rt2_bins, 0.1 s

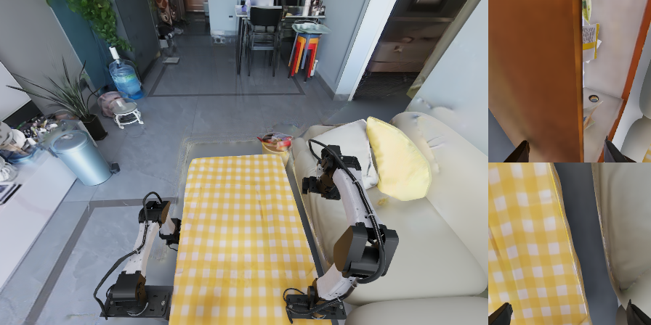R 343 -336 614, 24 0 -97, -14 -99 -3, 91. L 347 192 96, 11 -82 -56, 11 -55 83, 56. Camera -119 -42 1275, 69 -1 -72, 1 -100 2

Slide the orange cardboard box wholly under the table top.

0 128 128 128 128 128 128 0 129 125 128 124 129 127 99
